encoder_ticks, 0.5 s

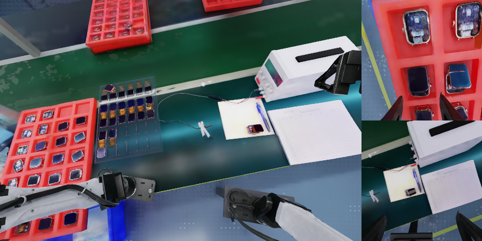R joints -13 77 100 -85 -5 -11, 272 -277 297, 47 -1 -88, -1 -100 1, 92. L joints 120 103 74 -52 4 19, -169 546 55, -2 15 -99, 98 18 0, 47. Camera 57 3 547, 37 12 -92, 15 -99 -7
1899,2928,3183,1075,1989,1922,92,3412,3222,2885,1451,2091,2268,47

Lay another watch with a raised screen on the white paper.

1899,2928,3183,1075,1989,1922,92,3419,3217,2850,1483,2088,2242,40
